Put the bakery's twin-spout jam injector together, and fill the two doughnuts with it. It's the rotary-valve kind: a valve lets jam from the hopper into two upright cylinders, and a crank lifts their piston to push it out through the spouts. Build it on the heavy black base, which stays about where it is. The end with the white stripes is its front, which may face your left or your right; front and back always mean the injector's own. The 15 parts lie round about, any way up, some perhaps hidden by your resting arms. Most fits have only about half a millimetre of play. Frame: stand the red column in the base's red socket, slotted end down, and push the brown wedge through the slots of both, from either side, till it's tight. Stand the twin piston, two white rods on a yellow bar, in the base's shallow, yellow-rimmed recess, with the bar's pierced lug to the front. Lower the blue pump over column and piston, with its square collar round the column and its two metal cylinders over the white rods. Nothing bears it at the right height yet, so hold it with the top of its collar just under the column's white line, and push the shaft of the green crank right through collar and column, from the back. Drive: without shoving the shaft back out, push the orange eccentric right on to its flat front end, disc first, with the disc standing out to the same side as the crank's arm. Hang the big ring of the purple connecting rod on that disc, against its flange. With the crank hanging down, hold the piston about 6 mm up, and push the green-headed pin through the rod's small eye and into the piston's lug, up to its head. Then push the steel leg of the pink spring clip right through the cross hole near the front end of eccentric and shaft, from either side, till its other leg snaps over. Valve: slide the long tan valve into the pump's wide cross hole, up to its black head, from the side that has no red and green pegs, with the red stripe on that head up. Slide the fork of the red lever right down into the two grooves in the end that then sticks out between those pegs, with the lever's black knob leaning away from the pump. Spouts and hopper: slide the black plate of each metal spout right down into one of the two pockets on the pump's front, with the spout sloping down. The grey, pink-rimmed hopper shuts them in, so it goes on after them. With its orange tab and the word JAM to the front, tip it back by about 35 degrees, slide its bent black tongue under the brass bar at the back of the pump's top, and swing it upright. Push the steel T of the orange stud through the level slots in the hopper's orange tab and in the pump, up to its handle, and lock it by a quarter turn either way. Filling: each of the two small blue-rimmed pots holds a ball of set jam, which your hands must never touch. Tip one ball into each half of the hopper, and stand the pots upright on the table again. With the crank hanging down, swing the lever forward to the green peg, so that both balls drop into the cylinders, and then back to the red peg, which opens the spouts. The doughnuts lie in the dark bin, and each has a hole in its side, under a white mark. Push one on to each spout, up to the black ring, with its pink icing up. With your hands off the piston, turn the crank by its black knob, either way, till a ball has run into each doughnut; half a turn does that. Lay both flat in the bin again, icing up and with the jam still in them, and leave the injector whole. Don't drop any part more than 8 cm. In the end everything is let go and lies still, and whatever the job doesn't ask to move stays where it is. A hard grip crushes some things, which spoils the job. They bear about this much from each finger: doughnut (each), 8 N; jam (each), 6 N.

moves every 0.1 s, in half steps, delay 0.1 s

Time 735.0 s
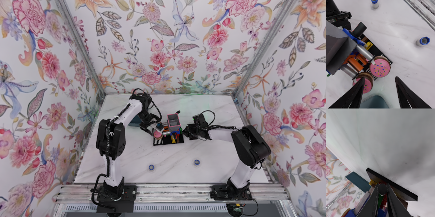C551 R539716374453578541510550414016 L490689361541589482437513423066

R505494466
R505490464
R505486464
R503482465
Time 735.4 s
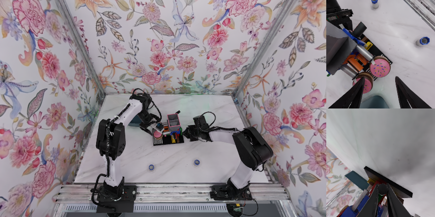C551 R539715371452578540510551414016 L490689361541589482437513423066

R505480466
R504476469
R505472471
R504468472
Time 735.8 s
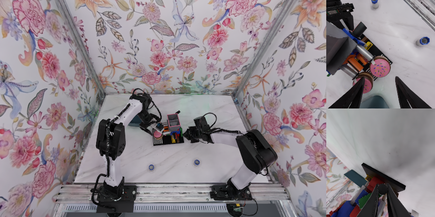C551 R540713367453579539511549414016 L490689361541589482437513423066

R503464475
R503462480
R502460486
R502456489
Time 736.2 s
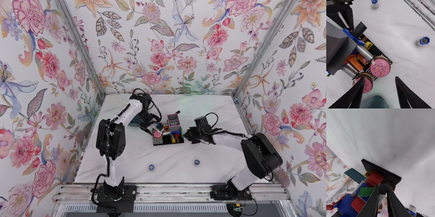C551 R540710364453579539511549413016 L490689361541589482437513423066

R500454493
R499452498
R500450503
R499448508
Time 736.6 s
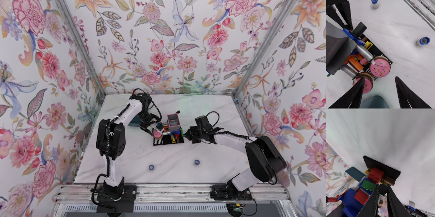C551 R540706363453580537511547413016 L490689361541589482437513423066

R497446512506502501500
R495444516508502501500
R494442522510502503500
R495442529512502503500
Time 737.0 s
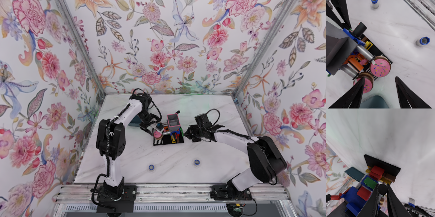C551 R540704363454582535511544411016 L490689361541589482437513423066

R494442535512502503500
R495444539515502503500
R493448543515502503500
R494456545515502503500
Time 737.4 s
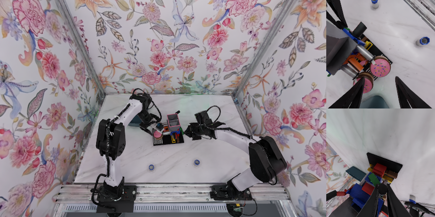C551 R539699365454582534512544411016 L490689361541589482437513423066

R494464545515502503500
R495480534511502502500
R497490522
R496492521
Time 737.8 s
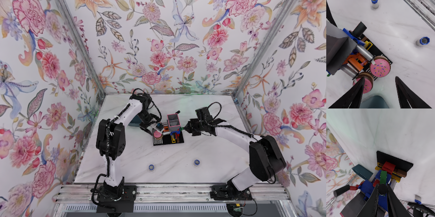C551 R539695370453579539510549413016 L490689361541589482437513423066

R497492520
R497494520
R496496518
R497496515
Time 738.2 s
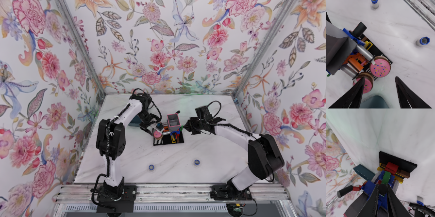C551 R539695373453579540510550414016 L490689361541589482437513423066

R497498510
R498498504
R498498504
R498498504
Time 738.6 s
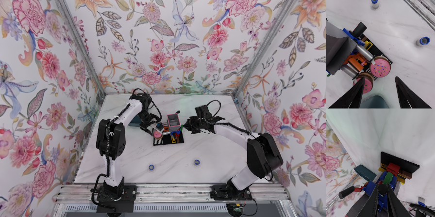C551 R538695374453579540510550414016 L490689361541589482437513423066

R498498504
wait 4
R496498505
R496498511
R495500516
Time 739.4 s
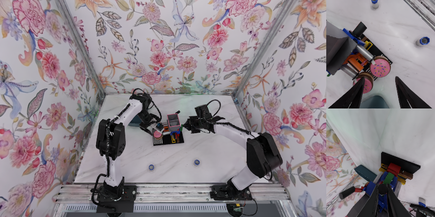C551 R538695374453579540510550414016 L490689361541589482437513423066

R496502518
R496504518
R497506520
R496508521
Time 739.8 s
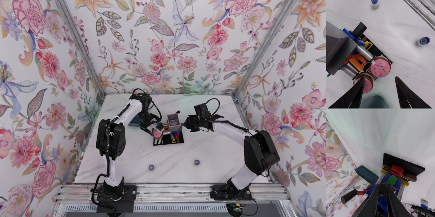C551 R538695377454579540510550414016 L490689361541589482437513423066

R496510521
R496514521
R496516521
R496520521
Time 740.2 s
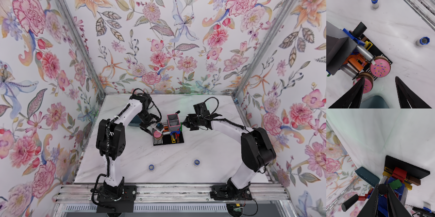C551 R538697380454579540510550414016 L490689361541589482437513423066

R497522520
R498526517
R498528514
R497530510
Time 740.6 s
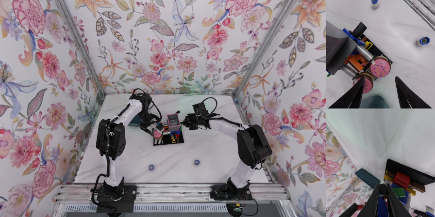C551 R538701383454579540510550414016 L490689361541589482437513423066

R498532507
R500534503
R500536500
R501538494
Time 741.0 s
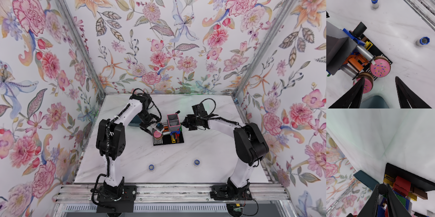C551 R538705384454579540510550414016 L490689361541589482437513423066

R501538492
R502538486
R501536482
R501534479
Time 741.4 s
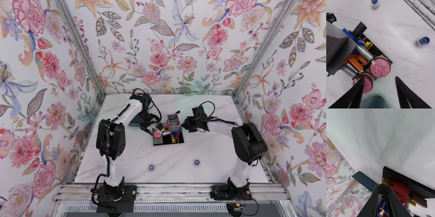C551 R538709383453578541510551414016 L490689361541589482437513423066

R501534474
R501532472
R501530469
R504524469
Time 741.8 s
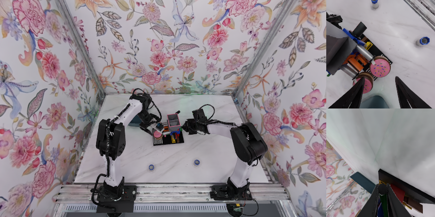C551 R538713381453578541510551415016 L490689361541589482437513423066

R505518471
R505514474
R507514470
R506514465
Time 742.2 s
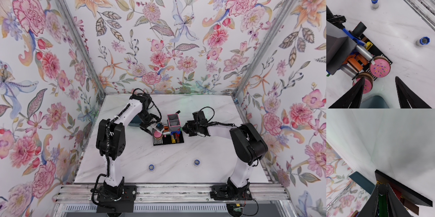C551 R538714380452577542510553416016 L490689361541589482437513423066

R506514465493502498500
R506510465493502498500
R506508462494502499500
R506508462494502499500
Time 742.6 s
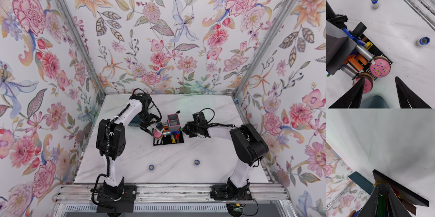C551 R539715378453577542510552415016 L490689361541589482437513423066

R506506468494500499500
R505504476
R504502479
R504502479
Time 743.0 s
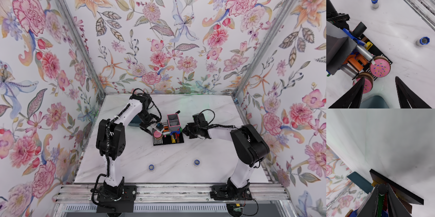C551 R539715376453578542510552415016 L490689361541589482437513423066

R504502479
R504502482
R503500488
R502500493
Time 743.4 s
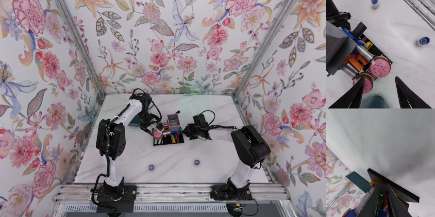C551 R539716374453578541510551415016 L490689361541589482437513423066

R502500496
hold
hold
hold
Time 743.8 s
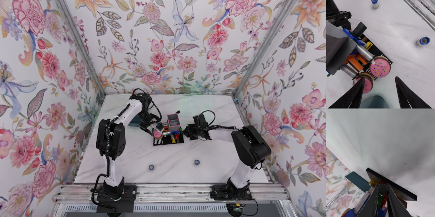C551 R539716374453578540510550414016 L490689361541589482437513423066

hold
R501500502500500500525
R505500504500500500525
R508494501500500500516
R509486498
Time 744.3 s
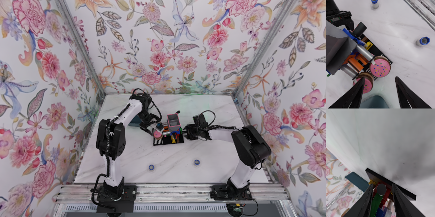C551 R540716373453579540510549414040 L490689361541589482437513423066

R512476493
R514470489
R519464483
R524460479
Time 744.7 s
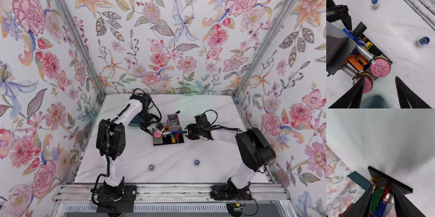C551 R542711372454578541509550414041 L490689361541589482437513423066

R518474484
R510488490
R500504493499494498500
R498508494499494498500
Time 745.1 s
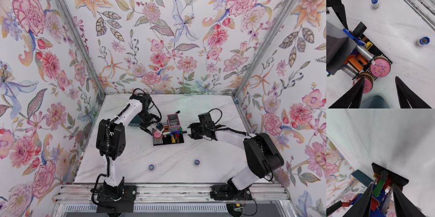C551 R545707370454579542508550414041 L490689361541589482437513423066

R496506498
R496504501
R496502501
R496502501
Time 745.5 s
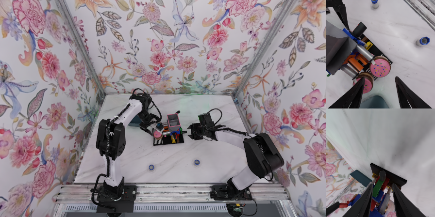C551 R545707370454579541509550414041 L490689361541589482437513423066

R497504502
R497504502
R500504503
R500504503
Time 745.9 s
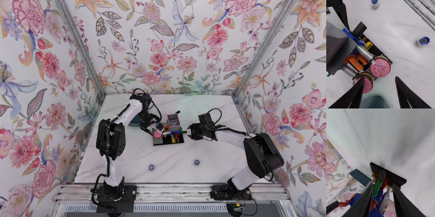C551 R545707370453579541510551414041 L490689361541589482437513423066

R500502503
hold
hold
hold
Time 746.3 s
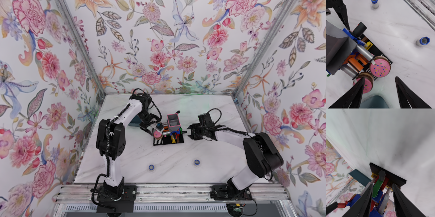C551 R544708370453579541510550414041 L490689361541589482437513423066

R500470507502498506500 L499490496500490500512
R500440513503496513500 L498480491500482500512
R499424516505494516500 L497474490502478499506
R496400521509490521500 L498472491503472498500
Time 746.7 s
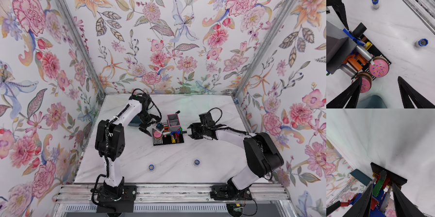C551 R545705372451577540508550414041 L489687360542589484441513420077

R493390518511488522500 L500476493502470499500
R492384516510486523500 L499480496500468497500
R492412506508488517500 L502488503500476497500
R489414506508486517500 L502490503500474497500
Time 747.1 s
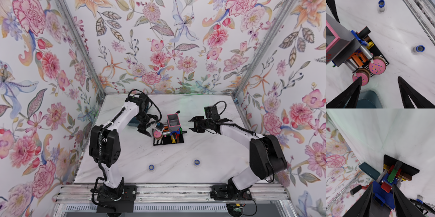C551 R545691377442569542506556417041 L488683357544589490452514413077

R488412507509482518500 L502490503500470497500
R487394515511482522500 L502488499499466496500
R488414511511484517500 L502486503502474496500
R480424513511482517500 L505488506502474496500
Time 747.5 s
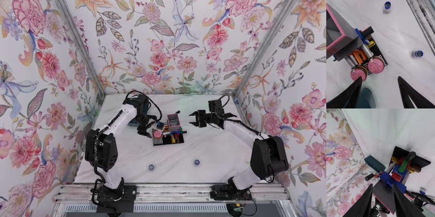C551 R544679381433561542506561421041 L488681355545589494464513408077

R475430517509478518500 L503492508501470494500
R472420529511476522500 L504496505500468493500
R463420541515474523500 L504494505500464493500
R454426542517472525500 L504492509500462490500
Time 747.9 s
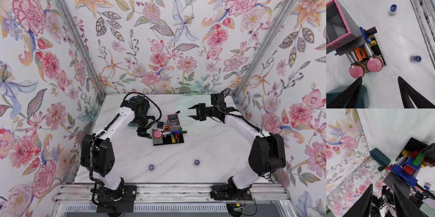C551 R541669386425552539507566425041 L487681354547588499477511403077

R454440535515472523500 L507494512500464490500
R444450538518472524500 L507496515500464490500
R432452539523470523500 L508498517499464488500
R430454541524472522500 L508500517499466488500
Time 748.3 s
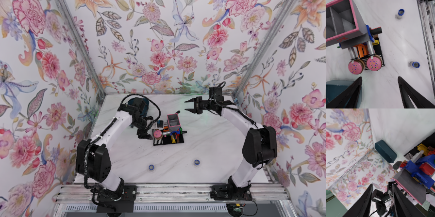C551 R535664394416542533508571430041 L487681353549587505493509401077

R420460533524474522500 L508500517500466487500
R409464522525474523500 L509502518500466487500
R401466518524474525500 L510502520501464484500
R403466511522478526500 L510504523499462483500
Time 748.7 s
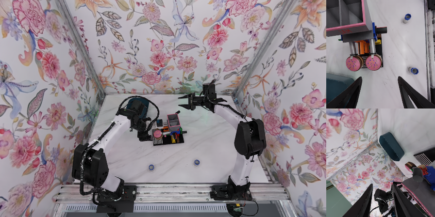C551 R523664400409532526509577437041 L486682352551585510510506401077

R415464504520482523500 L511506524499462483500
R433460498519486521500 L512502526501466484500
R456460498515490516500 L512506529499464483500
R476462501511494512500 L513510530499460478500
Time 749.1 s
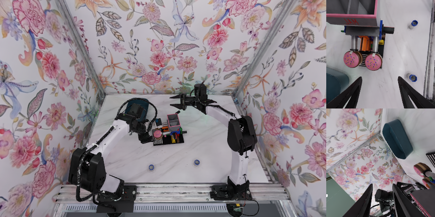C551 R512663400405523521507582443041 L486685352553583516527501404077

R487468503509496508500 L512516529497458477500
R488472501506498505500 L513512530499462478500
R490476500505498504500 L514504532501466479500
R490478500504498505500 L515494533505476484500
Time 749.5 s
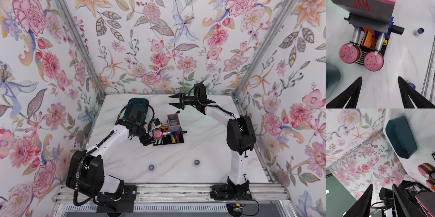C551 R511662401405521521506583444041 L486690352555581521544493410077

R492482499 L513494530505478484500
R492490496 L512496529505480484500
R495498496 L511504524503480485500
L511502524503482485500
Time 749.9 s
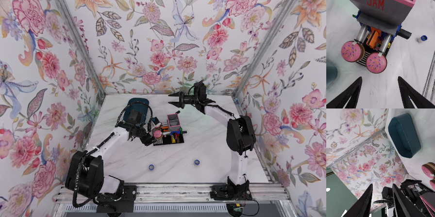C551 R510659400404519521505584446041 L486692352556579524552488416077

L511494524506488488500
L511486524510492490500
L511484522511496492500
L510486520510498493500
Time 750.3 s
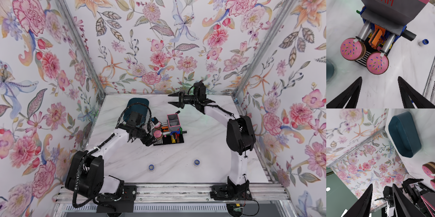C551 R510659400404519521505584446041 L487693353557578526556486418077

L509488518508498494500
L509490516508500494500
L506492511505500496500
L505496506
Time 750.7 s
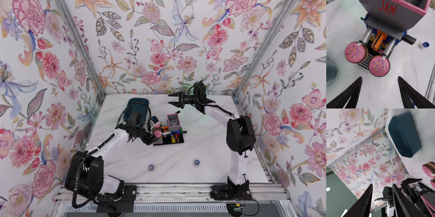C551 R510659400404519521505584446041 L488691355559575529557488418077

hold
hold
hold
hold
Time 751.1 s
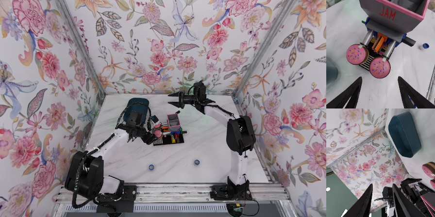C551 R510659400404519521505584446041 L488691356559575530556488418077

L507510502
L514516505
L517524509
L518530511
L514526509
L510524507
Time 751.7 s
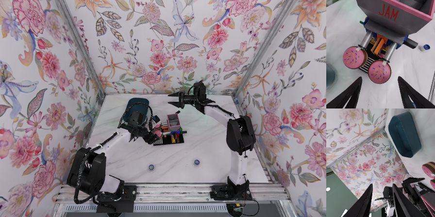C551 R510659400404519521505584446041 L491694357560575529556487418077

L509520508
L509522508
L505524506
L505524506
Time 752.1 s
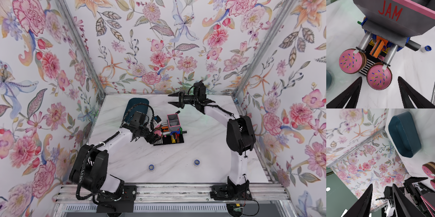C551 R510659400404519521505584446041 L493695358561574529556487418077

L506524505
L508524507
L504522505
L498518504
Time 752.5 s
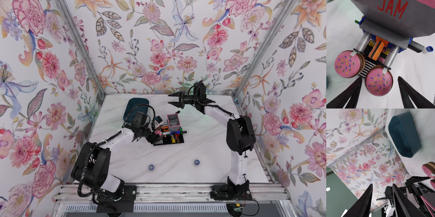C551 R510659400404519521505584446041 L494697359561574529555486418077

L496514501
L496514501
L494514499
L494514499
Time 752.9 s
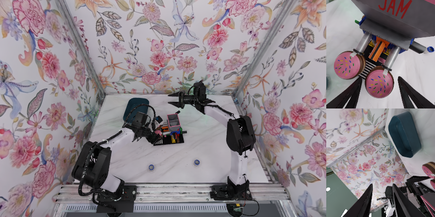C551 R510659400404519521505584446041 L494697359561574530556487418077

L496512498
L499510498
L500504500
hold
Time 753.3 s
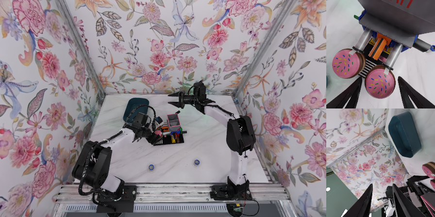C551 R510659400404519521505584446041 L494699359559575530557488419077

hold
hold
L498498501500500497495
L498500501500500497495
L498500501499500498495
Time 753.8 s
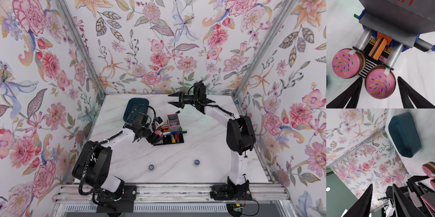C551 R510659400404519521505584446041 L494699359559575530557488419073

L498498501499500498495
L500498500499500498495
L500498500499500498495
L501496502499500498495
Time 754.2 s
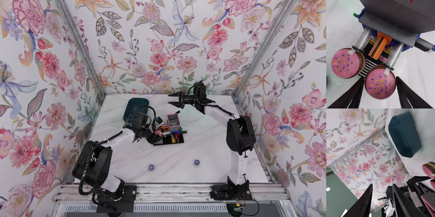C551 R510659400404519521505584446041 L494699359559575530557488419067

L501496502499500498495
L500498500500500497495
L500496500500500497495
L500496500500500497495
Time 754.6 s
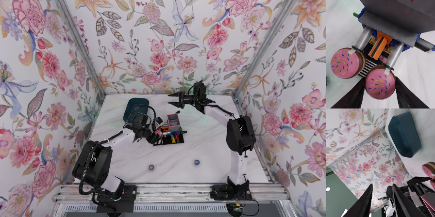C551 R510659400404519521505584446041 L494699359559575529557487419060

hold
hold
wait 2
L492500499
L483504498500500500500
